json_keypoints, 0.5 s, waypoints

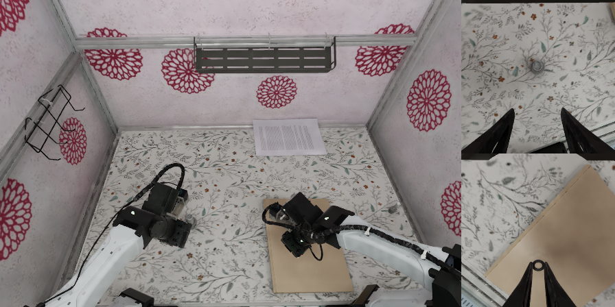R 197 -117 70, 21 23 -95, 69 -72 -3, 18. L 215 221 116, 34 -13 -93, -37 -93 0, 70. Camera -123 56 882, 64 0 -77, -1 -100 -1
{"right": {"points": [172.5, -145.5, 183.8, 183.9, -103.4, 70.4, 210.3, -131.1, 69.2]}, "left": {"points": [174.6, 237.3, 228.2, 198.7, 179.3, 116.5, 231.5, 262.9, 116.4]}}

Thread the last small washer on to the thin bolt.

{"right": {"points": [230.0, -283.4, 214.2, 263.7, -262.1, 99.9, 267.9, -293.6, 99.7]}, "left": {"points": [174.0, 237.1, 227.2, 198.4, 179.1, 115.5, 231.3, 263.1, 115.5]}}
